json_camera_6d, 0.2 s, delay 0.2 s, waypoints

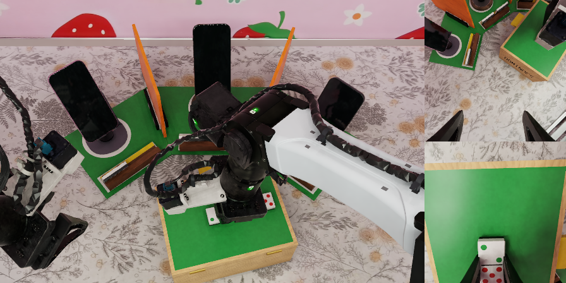R 20 111 700, -21 57 79, -21 -82 53, 26. L -202 96 582, 38 6 92, 76 55 -35, 68. Camera 759, 0 -53 -85
{"right": {"position": [0.020, 0.111, 0.700], "rotation": [-0.955, 0.058, -0.291, -0.212, -0.819, 0.533], "gripper": 0.026}, "left": {"position": [-0.202, 0.096, 0.582], "rotation": [0.526, -0.835, -0.157, 0.762, 0.546, -0.347], "gripper": 0.068}}

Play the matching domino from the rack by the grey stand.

{"right": {"position": [0.024, 0.110, 0.702], "rotation": [-0.954, 0.081, -0.290, -0.227, -0.826, 0.516], "gripper": 0.015}, "left": {"position": [-0.203, 0.096, 0.583], "rotation": [0.525, -0.836, -0.160, 0.765, 0.546, -0.341], "gripper": 0.068}}
